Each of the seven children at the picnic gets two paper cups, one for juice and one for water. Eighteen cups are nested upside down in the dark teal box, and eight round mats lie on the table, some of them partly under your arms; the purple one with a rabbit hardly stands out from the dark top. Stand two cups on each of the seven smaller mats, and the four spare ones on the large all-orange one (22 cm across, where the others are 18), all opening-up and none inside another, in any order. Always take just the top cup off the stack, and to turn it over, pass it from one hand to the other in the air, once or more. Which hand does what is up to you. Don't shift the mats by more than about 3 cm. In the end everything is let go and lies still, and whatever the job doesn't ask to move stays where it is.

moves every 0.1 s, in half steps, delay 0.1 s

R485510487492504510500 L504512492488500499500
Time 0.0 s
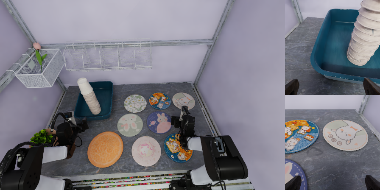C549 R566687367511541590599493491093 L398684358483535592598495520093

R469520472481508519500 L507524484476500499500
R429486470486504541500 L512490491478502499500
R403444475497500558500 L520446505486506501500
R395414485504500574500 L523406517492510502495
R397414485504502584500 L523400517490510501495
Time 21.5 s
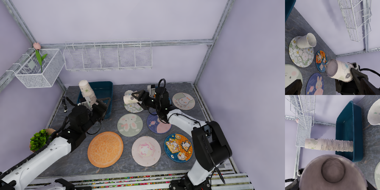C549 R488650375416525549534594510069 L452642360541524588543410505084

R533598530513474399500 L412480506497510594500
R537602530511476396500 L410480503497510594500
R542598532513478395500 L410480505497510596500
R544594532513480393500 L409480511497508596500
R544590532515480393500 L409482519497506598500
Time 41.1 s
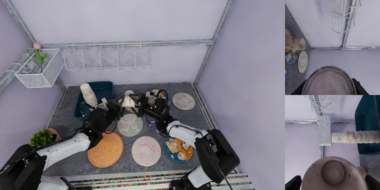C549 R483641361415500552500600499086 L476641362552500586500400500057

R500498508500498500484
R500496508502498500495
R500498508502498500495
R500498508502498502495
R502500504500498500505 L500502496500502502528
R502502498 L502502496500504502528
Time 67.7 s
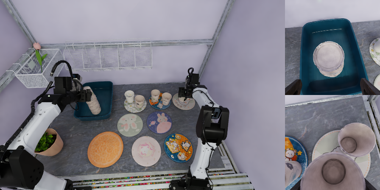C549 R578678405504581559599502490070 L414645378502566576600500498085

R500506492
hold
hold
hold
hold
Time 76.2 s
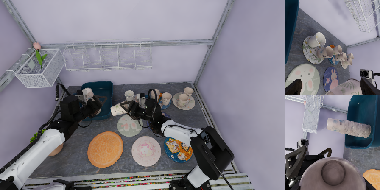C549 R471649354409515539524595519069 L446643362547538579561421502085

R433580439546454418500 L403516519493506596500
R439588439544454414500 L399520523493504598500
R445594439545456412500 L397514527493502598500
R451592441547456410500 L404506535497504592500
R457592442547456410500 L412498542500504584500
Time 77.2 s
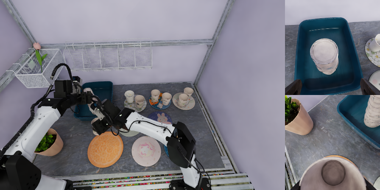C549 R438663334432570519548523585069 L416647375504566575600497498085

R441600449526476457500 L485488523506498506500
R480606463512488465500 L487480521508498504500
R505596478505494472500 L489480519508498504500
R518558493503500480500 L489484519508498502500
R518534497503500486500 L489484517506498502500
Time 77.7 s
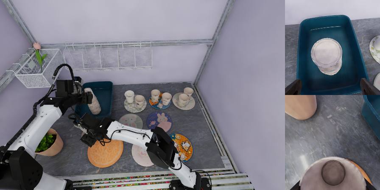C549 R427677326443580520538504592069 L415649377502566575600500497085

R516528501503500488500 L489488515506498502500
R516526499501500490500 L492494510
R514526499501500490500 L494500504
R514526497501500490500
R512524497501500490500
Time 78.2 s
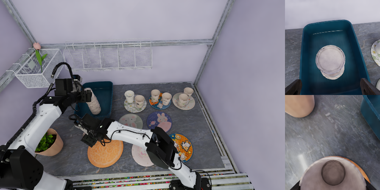C549 R427677327444580521538503592069 L414647379501564577600501498085

R512522497498500492500
R508516496498500494500
R506514496
R502508498
R500506498
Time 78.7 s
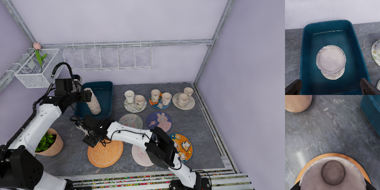C549 R429680326447582521538501592069 L414647379501564577600501498085

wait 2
R498496500
R498496500
R498496500
R498496500
R498496500
R498496500
R498496500
R494504502502500502500 L503512522
R488514503502500504500 L504522546504500500500
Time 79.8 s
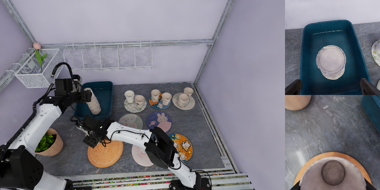C549 R429680326447582521538501592069 L414647379501564577600501498085

R488526503 L503536562502500500500
R490540501 L505534566
R496542500 L503514554506500500500
R496538500500500500500 L504498542508500500500
R494524500 L505484526508500498466
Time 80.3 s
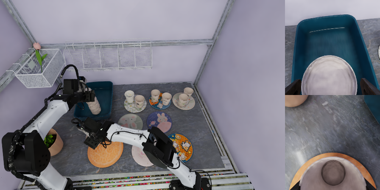C549 R429686326448583521538501592069 L414658388501567574600501498085

R492514500 L503478518508500498466
R500514498500500500519 L504478506506500500482
R506516494498500496519 L504480500504500500492
R512504491496500492512 L504478498502500500492
R519492489495500490500 L504478496500500500492
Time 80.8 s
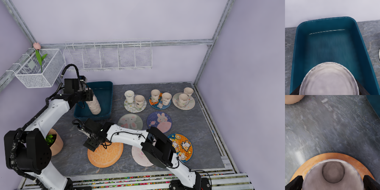C549 R429688326448583520538501592087 L414658389501566575600501498059

R496430494494502506500 L504468492498500500490
R468368502495504526500 L505458490496500500490
R485348513486512545500 L503444488
R521356521475520553500 L503436486492500500490
R559388523465526556500 L503424482490498497490
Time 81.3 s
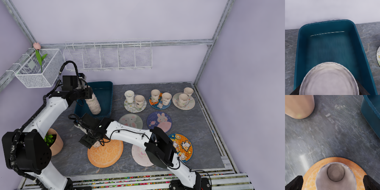C549 R427676326442579519540507591087 L414652389501567574600501498059

R564392535461532564500 L503416482490498497490
R558396533460534570500 L522398491497496484490
R547398526460532572500 L540384500505496472490
R545398524462532574506 L575402488509496448490
R547394526464530576506 L606430471508500430490
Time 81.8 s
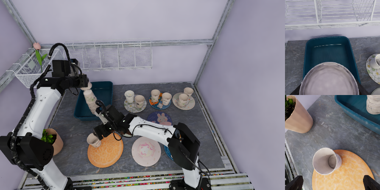C549 R444668332426566517553541574089 L415628392503561579600495501059

R551392529464532576500 L624470454502504414490
R553388529464532576500 L625470446505504404490
R555388529466530576500 L617460444513502399490
R559392527466530574500 L615448450519500395490
R563396527466530574500 L615446452521500393490
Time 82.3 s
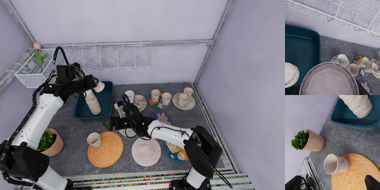C549 R456661338413542524548574546092 L434629384529554579586449503059

R565398527466530574500 L612446456521500393490
R567400525468530574500 L607452453521500393490
R569402526468532572500 L601452451522500391490
R571410520469528566500 L595460449523500395490
R573418518469526560500 L591464449523500399490
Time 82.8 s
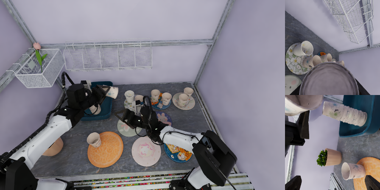C549 R469654343409519538526595514092 L455635374551528582543410504059

R577422522477522551500 L593482447516500419490
R581426524486520543500 L595500447509502434490
R569428522496516532500 L576496460508502456490
R553434515503510524500 L553500473503500472490
R530444502507504516500 L525484487505498480490
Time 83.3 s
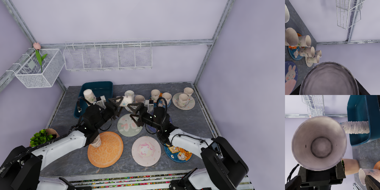C549 R483646350414505551504600497092 L476644362560506579507400503059

R518458495507500512500 L506476496507496486490
R510466491508498508500 L502484498505498490490
R508468490508498508500 L502494496
R508468490508498508500 L504500496
R510468491508498508500 L504502496
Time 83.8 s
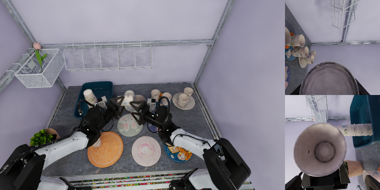C549 R485645350415504552502600497092 L476640362559500581502400499059

R508470492508498506500 L504502496
R504480494506498504500 L504500496
R500492498 L504498496
hold
R500504500
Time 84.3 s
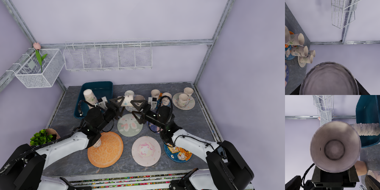C549 R486640349414499551499600500092 L477641362559500581500400500059

R500504502
R500504502
R500504502
R500504502
R500504502
R500504500
R500504500
R500504500
R487502523
R476500545
R473498567
R478488573
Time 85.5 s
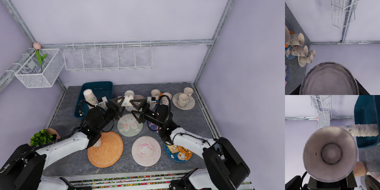C549 R484642353414501551500600499092 L477641362559500581500400500059

R489482558
R492482540504500502500
R493484520504498502472
R492486510502498502471
R494488506502498502485
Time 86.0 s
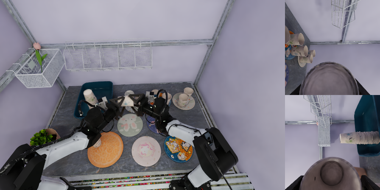C549 R482642362415500552500600499070 L477641362559500581500400500059

R494492506502498500495
R494492506502498500495
R494492506502498500495
R496494502502500500505 L500498498500502500527
R496496496 L502498496500504500527
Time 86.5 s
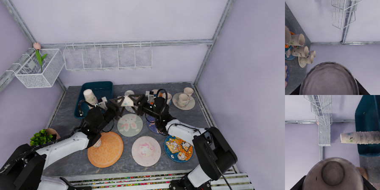C549 R482641362414500551500600499070 L476641362558500581500400500067

R498498496 L493512486498510506517
L483528475493512514500
R489522483505500488500 L441544471490510530500
R479546471507500476500 L401554477490504544500
R457568438516490455500 L388544490493504560500
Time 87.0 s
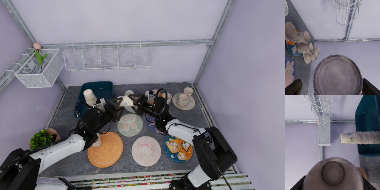C549 R481642362414501551501600500070 L471643359561506579507400502085

R442586413523482437500 L402536495494506570500
R445580405532476426500 L422532500492510578500
R453566409538472420500 L428520506494512582500
R460554420544470418500 L425516508496512584500
R460544424548470418500 L422520506494510584500
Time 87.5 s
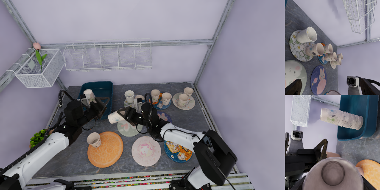C549 R469655346411526538534592517070 L451644361553529580545411502085

R462548420546468416500 L420524506492508586500
R466556418547468412500 L417526510492508586500
R470562422545468410500 L413528518492504588500
R474576427543468406500 L407530519490502588500
R478584429543468404500 L407528521491502590500
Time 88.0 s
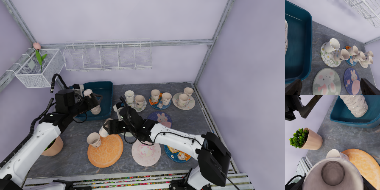C549 R454658328422556528561557555070 L435642366534551579584446499085

R479582431545468406500 L405522525493502590500
R462568430544472420500 L412518532496502582500
R444558429542474432500 L420516540496502574500
R445572431533478448500 L423528550495498558500
R455588436524484459500 L423538556494496544500
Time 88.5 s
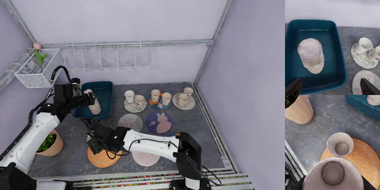C549 R440666313441575529561519577070 L423644371512560579599485496085

R494592462516492467500 L440544547493496528500
R511578485511498475500 L458536540495496516500
R518544501509502484500 L479512527499498510500
R520526505509502488500 L487496521504498506500
R518522505507502490500 L487490517504498504500
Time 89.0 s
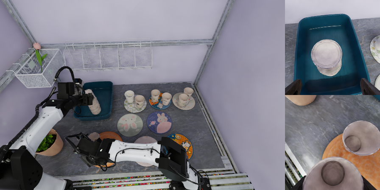C549 R435677305450581530558506581070 L415652377503566575600499497085

R516522503507502490500 L487490515
R516522503507502490500 L487494513
R516522503507502490500 L487496513
R514518501504500492500 L490498509
R508512498 L494500506
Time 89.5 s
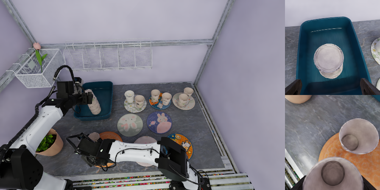C549 R437679306452582532559503581070 L414651379502565576600500498085

R504506496 L496500504
R500502496
R500502496
hold
hold
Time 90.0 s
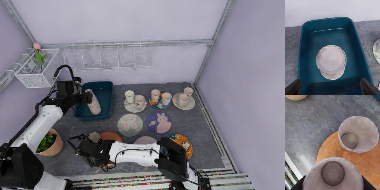C549 R437680306453582533558501581070 L414651379501565576600500498085

hold
R496512502500500502500 L503508524502500500500
R488520505 L504518546506500500500
R488530505 L503536558504500500500
R488532507 L505546558500500500500
R492526508 L506534544
R492520508 L506518532
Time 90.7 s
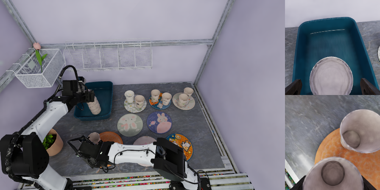C549 R437685306454583532558500581070 L413658388501565576600501499085

R492512508500502504500 L505502516502500500466
R492508508 L505494510502500500466
R498506506498502500518 L506494500500500500482
R504506504498502498518 L507500490498502500494
R512492503498502496512 L507502486496502500494
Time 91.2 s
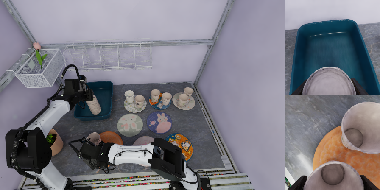C549 R437689306455583532558500582081 L413659391500564577600501499057

R520480501496502492500 L507500484494502500494
R498426502494502506500 L507490482492502500504
R470368502493502524500 L507478480490502499500
R477340523486508547500 L507458480490502499500
R506340538479516559500 L507450476488502499500
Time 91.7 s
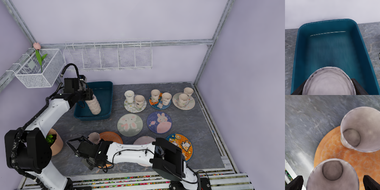C549 R435680306452582531557503582087 L413655391500565576600501499057

R542368548469522564500 L507440474488500497500
R549388557464526568500 L507436472486500495500
R546408550462524570500 L525410481495498484500
R538414542462522574500 L542390492501496472500
R534410542464522576506 L577414484505498448500
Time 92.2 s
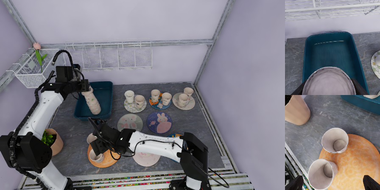C549 R449668317435570528566535566087 L414632392501561579600498501057

R534398544466522580506 L608446467502502430500
R534390546468522582500 L625492450496506414500
R538390546468522582500 L625490442499506404500
R540390546470522583500 L617476440507504398500
R544390544470522583500 L615462446513502395500
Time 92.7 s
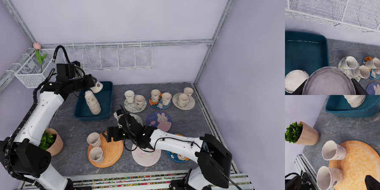C549 R460662327418549531557571541092 L432629386526555580589455502057

R546390544472520581500 L615460448517502393500
R550390545472520581500 L613460450517502393500
R552392545474520581500 L607464449517502393500
R556394543474520579500 L601464447518502391500
R556406539474516573500 L597472443517502395500
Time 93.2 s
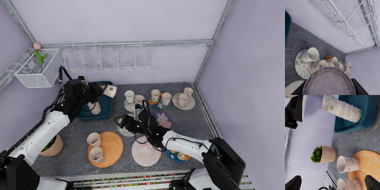C549 R470655337412526540535592516092 L450633377547531583554416502057

R558414535477514567500 L593478441517502401500
R562418537483510555500 L593496441510502418500
R564418539490510546500 L595512441505504436500
R554416533500506534500 L576512454502504456500
R541422520507502526500 L556516465499502472500
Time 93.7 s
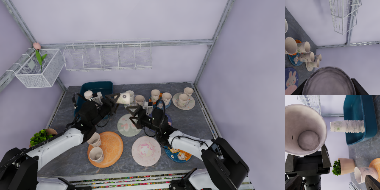C549 R483649349415508552507600496092 L474640364560504580508400500057

R522436503509496518500 L523502479499498482500
R510446495509494514500 L505496488501498488500
R505450490509494512500 L498504492498498494500
R504450492509494512500 L501510490
R504450492511494511500 L501514490
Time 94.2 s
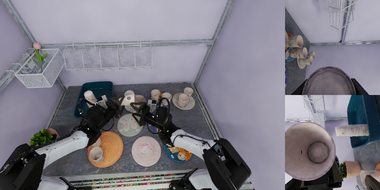C549 R485647350415506553504600495092 L476639363558499581502400498057

R504450492511494511500 L503514490
R504456494512496509500 L503512490
R502466496508498506500 L502504492
R500482500 L502498494
R500490502 L500496496
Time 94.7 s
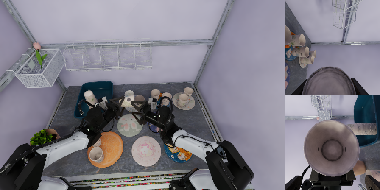C549 R486642349414500551500600499092 L476641362559501581501400500057

R500496502 L500496496
L500494498
L500494498
L500492498
L500494498
L500494498
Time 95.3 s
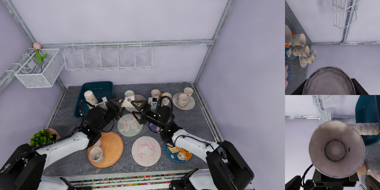C549 R486641349414499551499600500092 L477641362559501581501400500057

L500496500
hold
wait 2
R493498522
R486498541500498500500
R485502561
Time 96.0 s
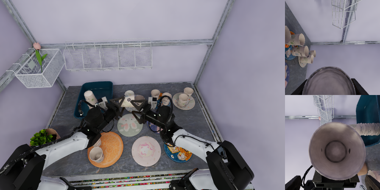C549 R485638351414497551498600502092 L477641362559501581501400500057

R487522567
R491524550494498498500
R494518536
R495514516498498498471
R496516508498498498471
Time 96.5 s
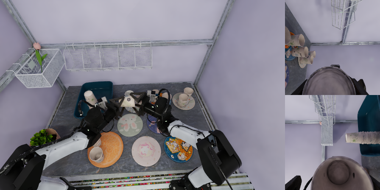C549 R484639361415498552498600500086 L476640362558500581500400499057

R496514504498498500485 L500506500
R496510504500498500495 L502512500
R496510504500498500495 L502512500
R496510504500498500495 L502512500
R496510500500498500505 L502510498496504502528
R498510494 L504508496498506502528
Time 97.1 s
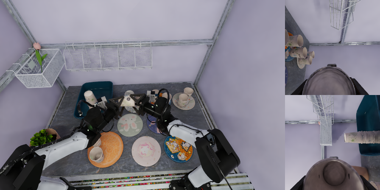C549 R484640362414499551498600499069 L476640362558499581500400499062

R500508494 L495518486496510506517
R500510494 L483526477495512512500
R483534477507492484500 L437538475495506526500
R466558460518484471500 L395552477494502542500
R454578450528472453500 L384548488495500558500
